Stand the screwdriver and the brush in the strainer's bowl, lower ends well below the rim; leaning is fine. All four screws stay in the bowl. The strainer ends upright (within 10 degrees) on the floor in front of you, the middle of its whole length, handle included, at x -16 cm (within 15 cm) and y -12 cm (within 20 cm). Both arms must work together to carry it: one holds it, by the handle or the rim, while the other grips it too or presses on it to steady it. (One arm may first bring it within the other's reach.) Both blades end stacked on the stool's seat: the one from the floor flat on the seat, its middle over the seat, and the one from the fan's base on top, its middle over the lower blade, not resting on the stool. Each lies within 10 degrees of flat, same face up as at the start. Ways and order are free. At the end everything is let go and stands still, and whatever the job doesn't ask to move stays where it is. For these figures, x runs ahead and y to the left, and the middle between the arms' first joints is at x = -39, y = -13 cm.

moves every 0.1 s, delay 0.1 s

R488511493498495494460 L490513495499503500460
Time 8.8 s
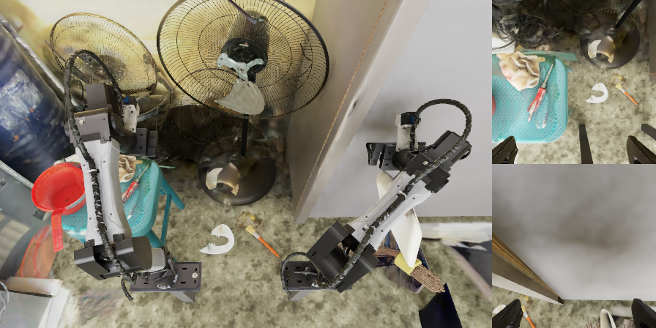C558 R596660366496555583600500504093 L427659362498590544600501501093

R476521487496491488460 L480526490498506500460
R458540477494482478460 L466546481499510500475
R445548471493474471476 L459555478502516500500
R439558472492467468485 L456560477508520503500
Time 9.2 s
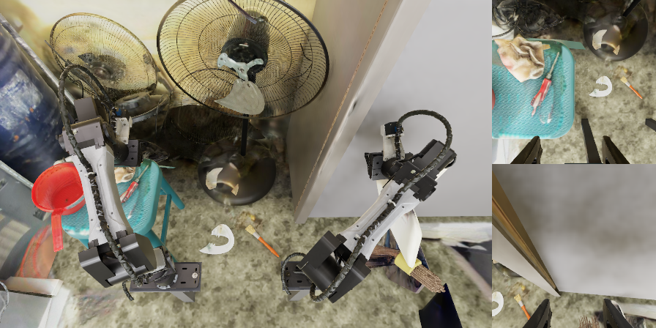C558 R588669362494560580598490514040 L418671356499592539600500502051

R439563476492463468500 L456559481514523506500
R440570482489461472500 L458559486520525511500
R444572485487460476500 L457558491523525515500
R447571489487461478500 L466550504522523516500
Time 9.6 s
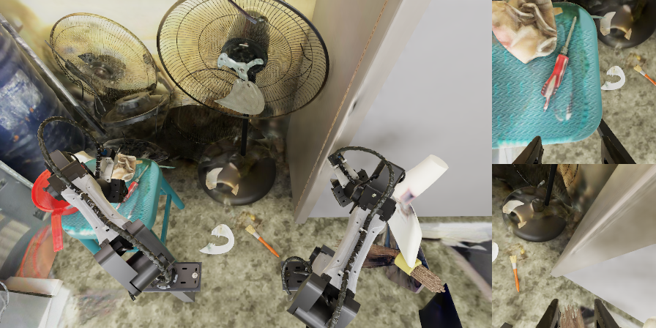C558 R565689354481570569579469553031 L403696344503590543600500492051

R450572491486461480500 L474541516520520516500
R450574491486462480500 L484524524516516513500
R452574492486463480500 L489512522513511510500
R454572494489465479500 L493500517510507507500
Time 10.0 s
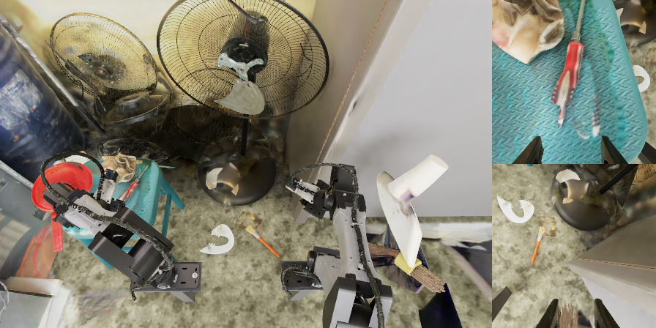C558 R545713349468584543540471587031 L396712344501585553597512479051

R456569497491467480500 L497497511507505503500
R460563501495471482500 L502497507505504500500
R461559504498475484500 L505499505503503498500
R462556506502478486500 L506499504503503498500
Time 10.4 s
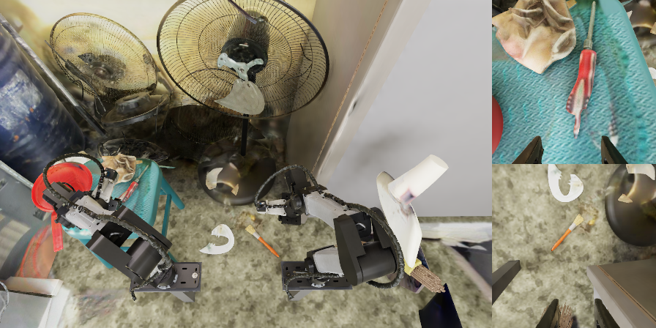C558 R529738344475596515498484599031 L394711346497582558595520477051

R461556506503479488500 L506499503503502497500
R459555509506481491500 L506499502502502497500
R456555512508483493500 L507500502502502497500
R453557511511485495500 L507500502502503497500
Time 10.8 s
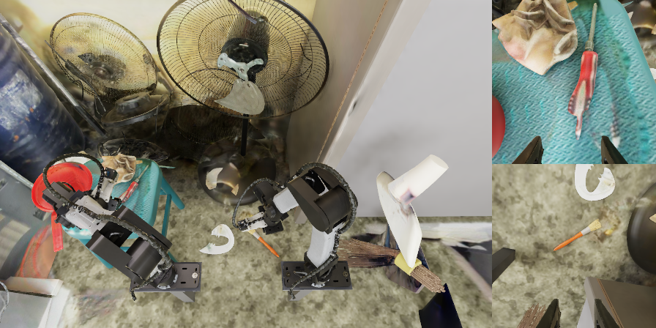C558 R517758341486599506470490595031 L393711346497581558595520477051

R453560509512486496500 L507500502502502497500
R452564507514487498500 L507500502502502497500
R452566506516488500500 L507500502502502497500
R452568505518490503500 L507500502502502497500
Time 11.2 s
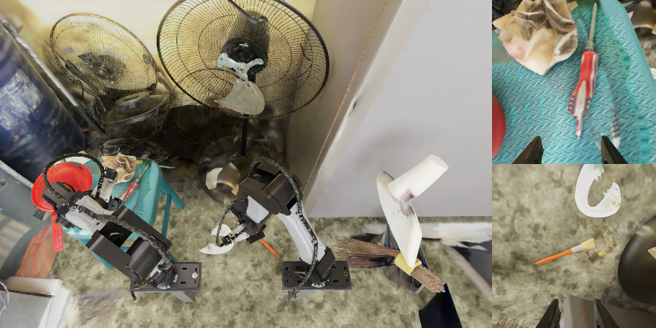C558 R502780341490599513451484586031 L393711346497581558595520477051

R452568504520491506500 L507500502502502497500
R453568504521493509500 L507500502502502497500
R454568504521494512500 L507500501502502497500
R457565503520496514500 L507500501502502497500
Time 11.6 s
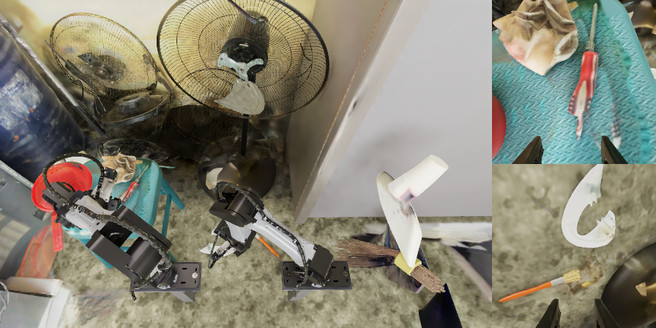C558 R487804339483595527441468574031 L393711347497581559595520477051

R460562502520498516500 L507500501501502497500
R469552502516500516500 L506500501501502497500
R478543502513501514500 L506500501501502497500
R489526503509502510500 L505500501501502497500
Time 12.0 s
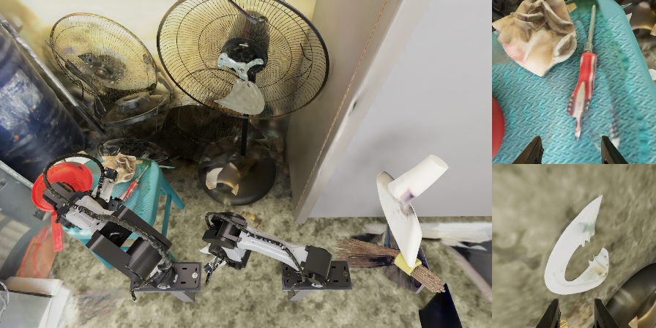C558 R476824338469586540442450564031 L394711347497581559595520477051

R494514503506502507500 L505500501501502497500
R499505501504502504500 L505500501501502497500
R501502500502502502500 L505499501
R505503499 L506499501
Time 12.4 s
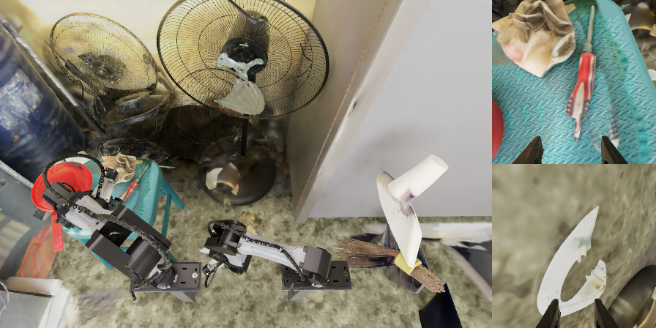C558 R472831339461580546447440560031 L394711347498581559595520476051

R508505498 L505499501
R508505497 L505499501
R508505497 L505499501
R508505497 L505499501
R508505497 L505499501
R508505497 L504499501
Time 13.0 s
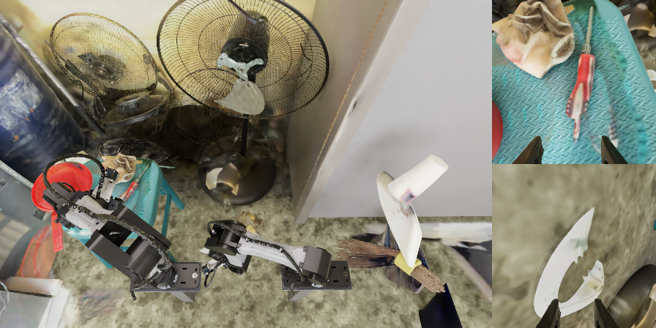C558 R471830339461579546448439560031 L394711347499581559595520476051

R507505497 L504499501
R506504498 L503499500
R503502499 L502499500
L502499500
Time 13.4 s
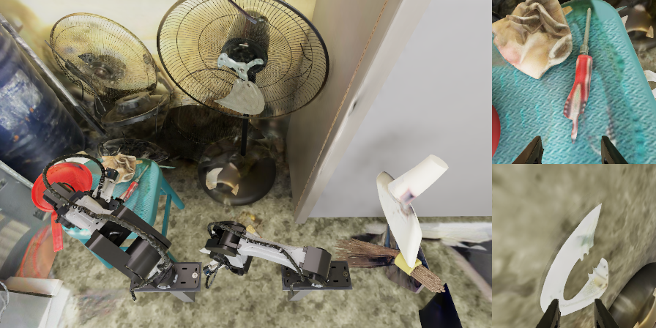C558 R473832338462580547448439561031 L395711347500580559595519475051

L502499501
L502499501
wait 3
R500508498 L502508506500499500500
R500516496500501499500 L503517511
R500523494 L503526515500498500500
R502525494499502498500 L500531516500496500500
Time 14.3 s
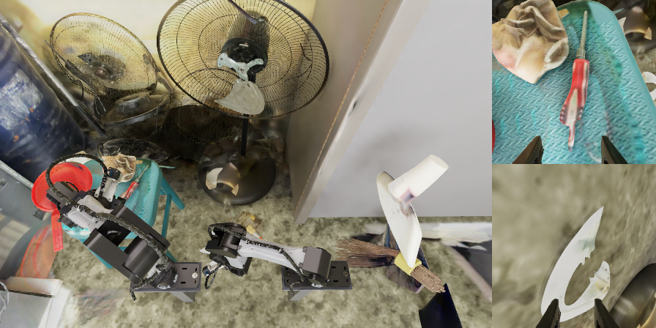C558 R471834338461579548449438560031 L396714349502580560595517474051

R504521497499502497500 L495526517500495502500
R504517500499502497500 L491521517500495504500
R502512503499502497500 L489516516501495504500
R500509505 L489515514501496504500
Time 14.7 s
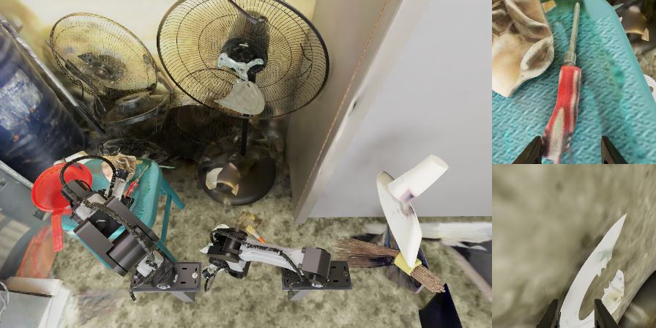C558 R471840337461579548450438561031 L399722353504580559595514474051

R499506508 L491511509500496504500
R499504510 L492507506500497504500
R498504510 L493503503500497504500
R498504511 L494503500499497503500
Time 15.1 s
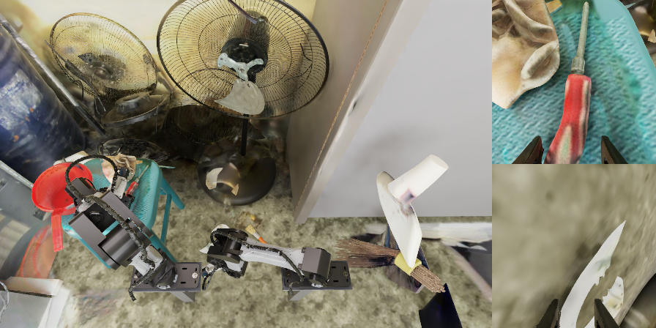C558 R468841338461579548451438561031 L397725357502580561596516475051

R501504508499499497500 L496504499498497502500
R503504504499499497500 L497505498498497502500
R506504501499498497500 L497504498498497502500
R506504500499498497500 L497504498498498502500
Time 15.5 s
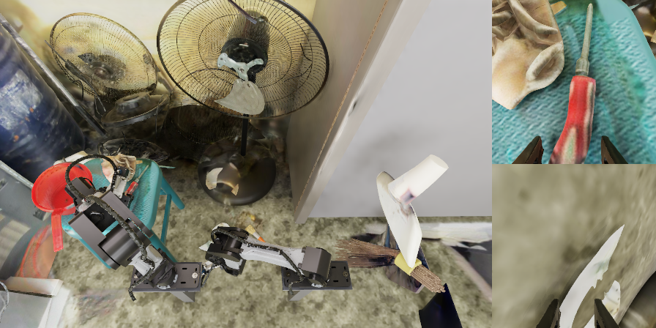C558 R467841341462578549452438562031 L396725357501579561596517476051

R504504501499498497500 L497504498498498502500
R504503501499499497500 L497504498498498502500
R504503501499499498500 L497504498498498502500
R504503501 L497504498498498502500
R503503501 L497504498498498502500
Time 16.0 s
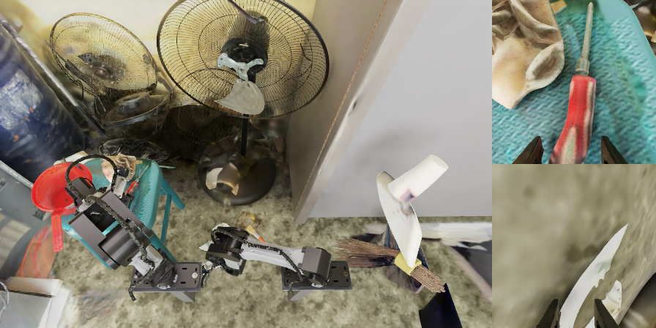C558 R467842341462579549451438561031 L396725357501579561596517476050

R503503501 L498503499
R503502502 L498503499
R503502502
R502502502
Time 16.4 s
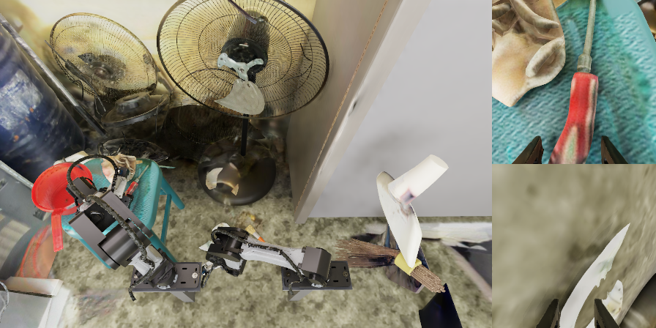C558 R468842340462579549451438561031 L396726357499580559596518477050

R502502502
R502502502
R503502502499499498495 L500501499500500500495
R503502502499499498495 L500501499500500500495
R502502501499499498490 L500500500500500500490
R502502500499499498490 L499500500500500500490
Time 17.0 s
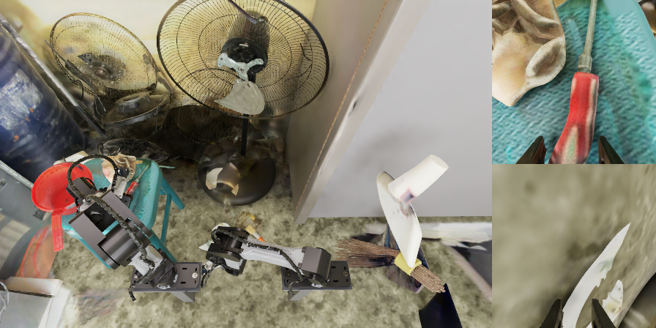C558 R468842341463579549451438562025 L396726357499580559596518477045

R501501500499499498490 L500500500500500500490
R501501501499499499491 L500500500500500500490
R501501501499499499492 L500499500500500500490
R500501501499499499494 L500499500500500500490
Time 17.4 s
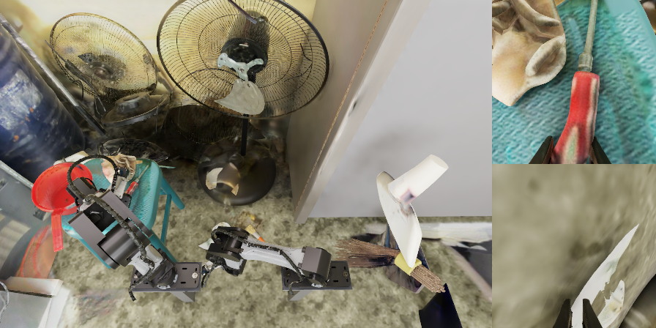C558 R468842341463579549451439562010 L396726357499580559596518477030

R500501501499499499495 L501500499500500499490
L501500499500500499490
L501500499500500499490
L501500499500500499495
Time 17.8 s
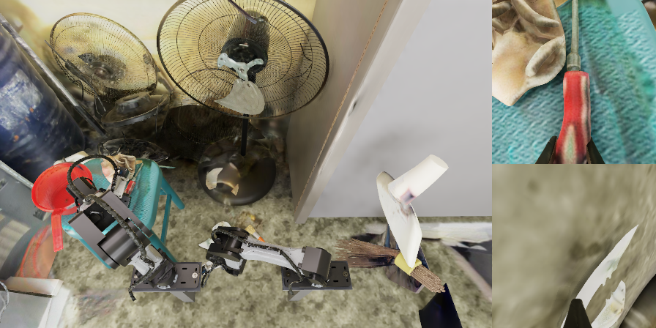C558 R468842341463579549451439562000 L395726357498580559596519477024

L501500499500500499495
R494490503501499501500 L501489499500500499495
R487480505503499504500 L502478499500500499505
R483472506505499506500 L501461500499501500500
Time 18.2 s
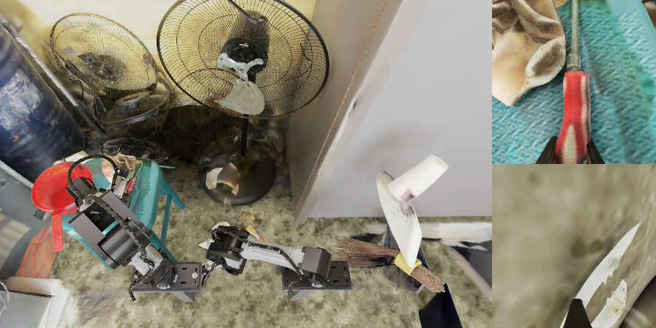C558 R470843341464580548449440562000 L396726356499581559596518477024

R474463510507499509500 L498445502500502501500
R466455514509500512500 L483428499496498504500
R466451516510500513500 L474423492489494505500
R469446519512501514500 L464424481480487506500
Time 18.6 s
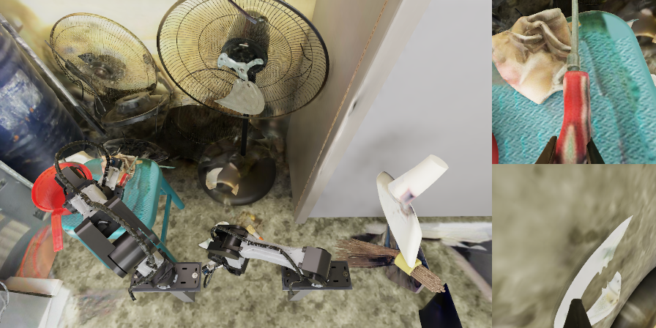C558 R470838341463578550449438560000 L393711358497582557596519478024

R472444520513501513500 L457429470473482506500
R472433523513499513500 L454441460467477507500
R470422525512498513500 L454448454464475508500
R468403525510495514500 L454455447458475513500
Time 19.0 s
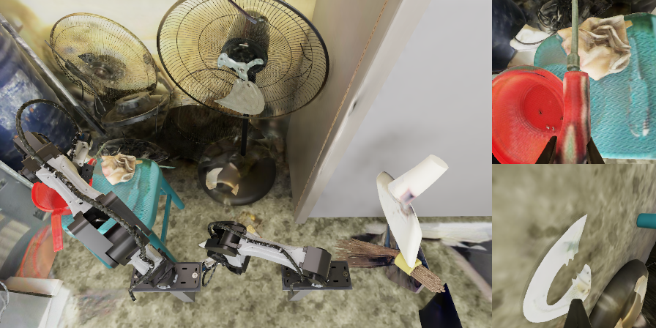C558 R468826343458573554452431555000 L376686355480590538596526489024

R466391525508493515500 L451457444454476517500
R467384520507489515500 L454477447450481518500
R469385515506486515500 L459493451448486518500
R474388509506484516500 L476517467460492512500
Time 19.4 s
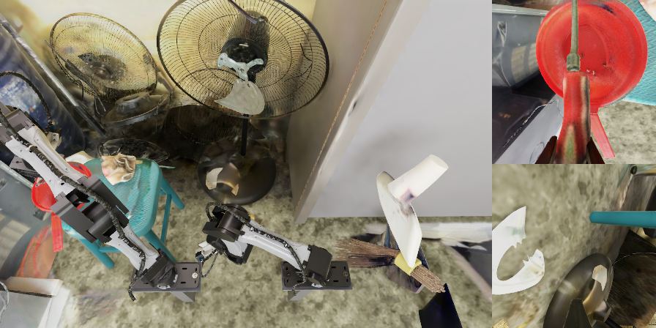C558 R465802349452568556454426549000 L360675347463593501593537497024

R479391505506483516500 L486529482475495508500
R481392501508481517500 L492530494488497507500
R481392499510480518500 L491531503495498507500
R479391496512479519500 L489527509499499507500
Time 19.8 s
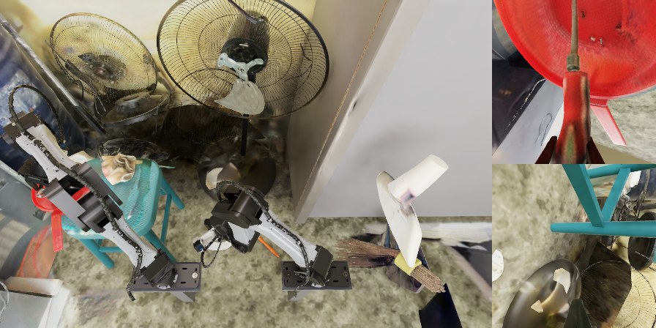C558 R461767351435558549457419539000 L356688340461586469592538488024

R479390494513477520500 L489525511500499507500
R474392488515472521500 L490520510500499506500
R472396482516468520500 L491516508500499505500
R465412471513463516500 L492508505500499505500
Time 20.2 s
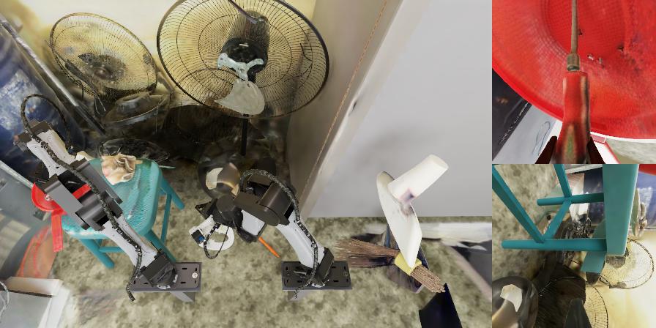C558 R455734352416538540468407520000 L355698343459586469591540489024

R459426463509458513500 L494502502499499505500
R461445464506462509500 L496497500499499504500
R469459468503467507500 L497496499498499503500
R485476475501478503500 L498495498498499503500
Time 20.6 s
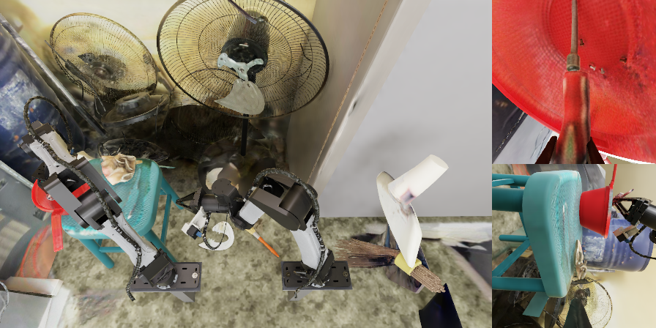C558 R443714345403523510477403502000 L354700344458585470591541490024

R493484483500486502500 L498495497497499503500
R498486490500493502500 L498495497497500503500
R498484495501496503500 L498495497497500503500
R498482498502498504500 L498495497498500503500
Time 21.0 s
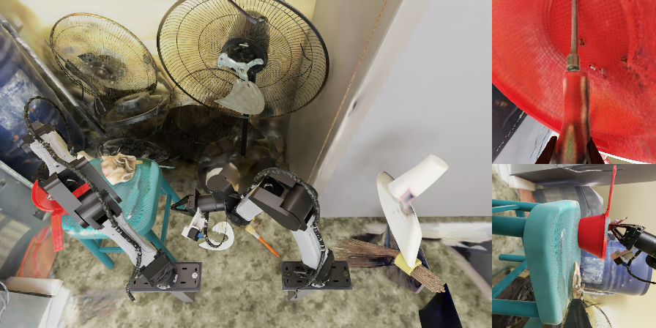C558 R441713340403524497476403500000 L354700344458585469590541490024

R497481499503498504500 L498495497497500502500
R497480500503499505500 L498495497497500502500
R497480500503499505500 L498494497497500502500
R497480500503499505500 L497494498498500503500
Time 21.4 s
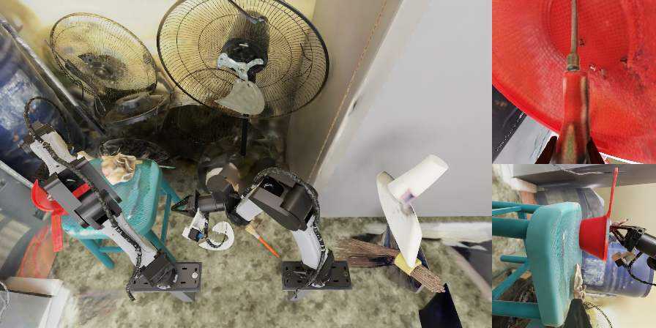C558 R441714339403524496475403500000 L354701344458585469590541490024

R497480500503499505500 L497494498498500503500
R497479500503499505500 L497494498498500503500
R497480500502499505500 L498494497498500502500
R497479500502499505500 L498494497497500502500
R497480500502499505500 L498495497497500502500
R497479500502499505500 L498494497498500502500
R497479501503499505500 L497494498498500503500
R497480501503499505500 L497494498498500503500
R497479501503499505500 L498494498498500503500
R497480501502499505500 L498495497497500502500
R497480501502499505500 L498495497497500502500
R497480501502500505500 L498494497497500502500
R497480501502500505500 L498494497498500502500
R497480500502500505500 L498494498498500503500
R497480501503500505500 L497494498498500503500
R497480501502500505500 L498495498498500503500
R497480500502500505530 L498494497497500502521
R497479500503500505530 L498494497497500502521
R497479501502500505519 L498494497497500502514
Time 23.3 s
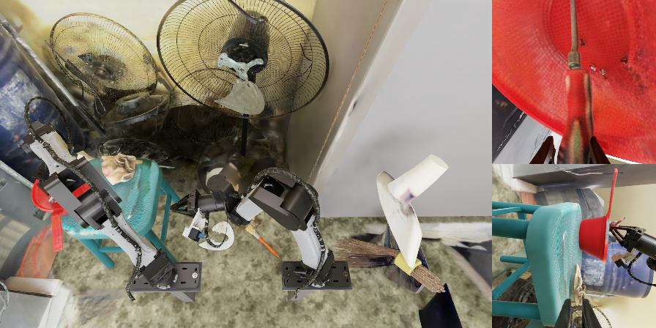C558 R441714339403524495476403500020 L353701344457585469590542490037

R497479501502500505500 L498494498498500502500
R498497503495503500500 L503482502
R499515505488507496500 L509470505
R502546509478514488500 L509459507504496501500
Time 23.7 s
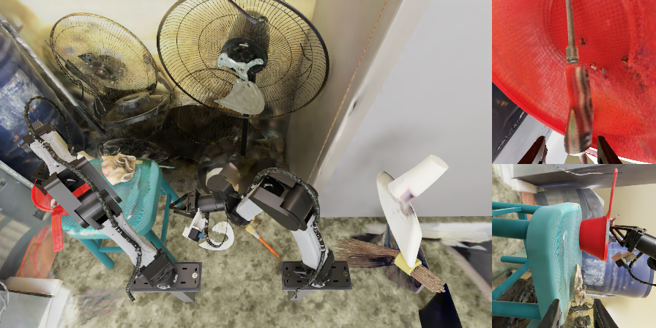C558 R441714339403525495475403502029 L354699345457585469590542490044

R504574511470521481500 L508455506509492499500
R508592511468526477500 L492472496524480492500
R510595511470529476500 L479490489537472485500
R510592508476529477500 L465509480545467479500
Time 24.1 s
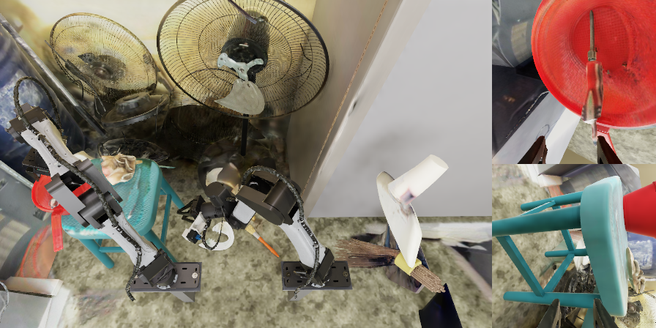C558 R445738342411545504459415532029 L353687349458589480590543505044

R510591507481530478500 L461517483549468476500
R513592506486531478500 L467520497546475480500
R516593505490531478500 L472519509543482484500
R518593505495530479500 L484510516531491490500
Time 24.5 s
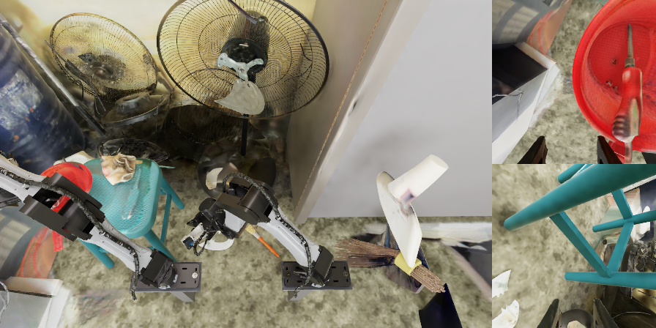C558 R448766343425565513451433556029 L340692336478598504586517548044

R520591505499530480500 L494505519520497494500
R522591504503529482500 L500501517511500497500
R524590503507528483500 L502499511507501498500
R524586501511525485500 L502500507504501499500
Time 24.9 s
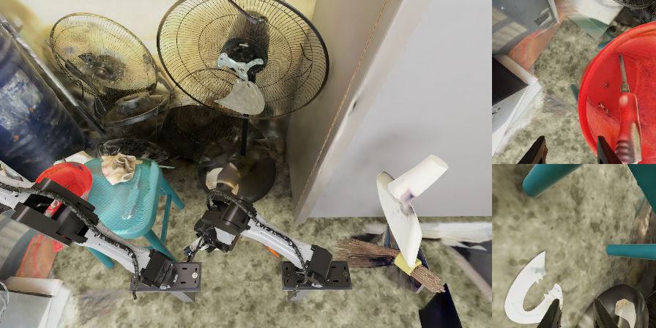C558 R453797343447581526453446570029 L336695338483595525582499558044

R523581499515523487500 L502500505503501499500
R518562499516518490500 L502500504
R514546499516514492500 L502499504
R510521503512510495500 L502499504
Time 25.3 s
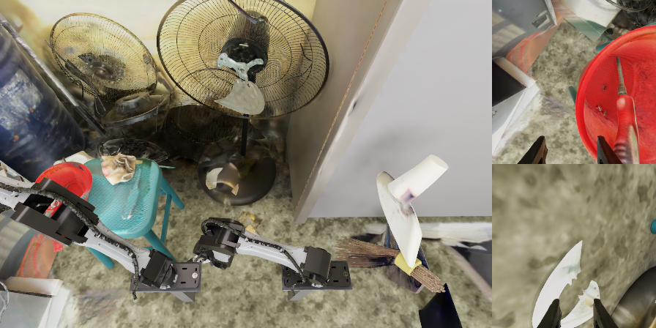C558 R459827340465583543458445572029 L336696339484595527582497558044

R504505506508508498500 L502498503
R502496506505506499500 L502498503
R500495505504504500500 L502498503
R500496503503503501500 L502498503
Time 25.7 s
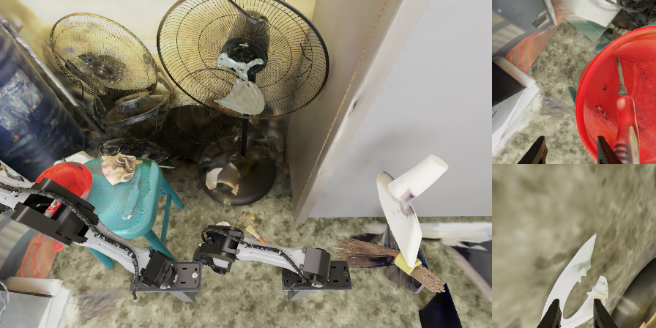C558 R461833340472581552460441570029 L336696339484595527582497558044

R499496502502503501500 L502498503
R499496501502503501500 L502498503
R499496501502503501500 L502498503
R499496502502503501500 L501498502
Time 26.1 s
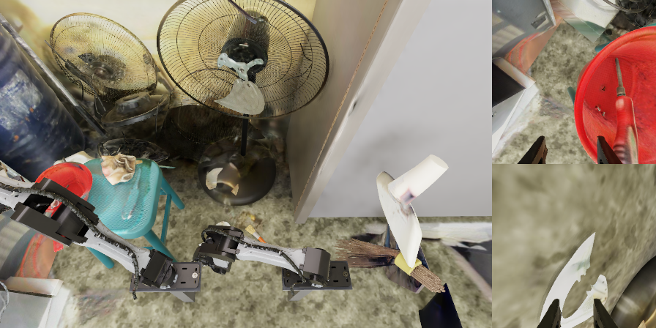C558 R461833341472581552460441570029 L336696339484595528582497558044

R499496501502502501500 L501498501
R498496501502502501500 L501498501
R499496501502502501500 L501498501
R499496501502502501500
R499496501
R499496501502502501500
R499496501502502501500
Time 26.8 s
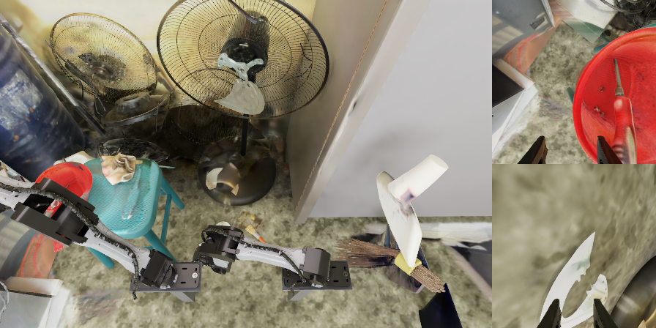C558 R462833341473581552460441570029 L336696340485595529582496557044

R498497501
R498497500
R498498500
R498498500
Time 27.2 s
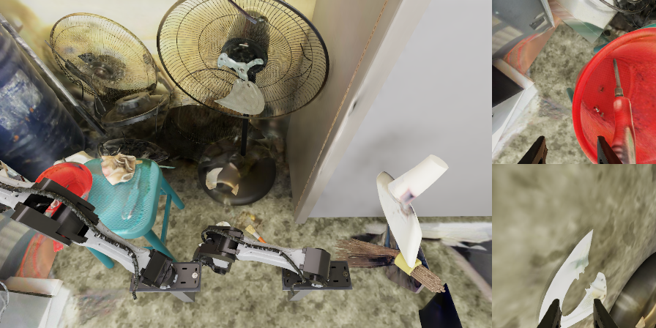C558 R462832341473580554461440570029 L336696340485595529582496557044

R498498500
R497504501500501501500
R495510503500502501500
R495516504500503501500
R500521503500503499500
R507523501500503497500
